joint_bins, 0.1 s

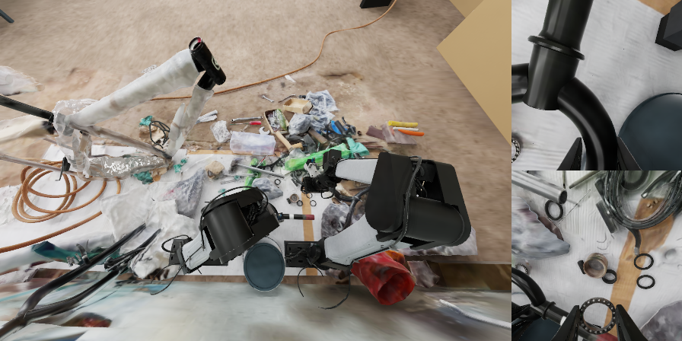R joints -12 111 46 -29 -12 -17, 258 -227 133, -2 22 -98, 7 -97 -22, 35. L joints -60 128 24 34 17 9, 87 -45 57, -9 -43 -90, -94 -26 22, 32. Camera 94 1 799, 36 1 -93, 2 -100 -1

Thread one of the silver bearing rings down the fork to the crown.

124 131 136 115 130 142 83 128 127 128 128 129 129 0
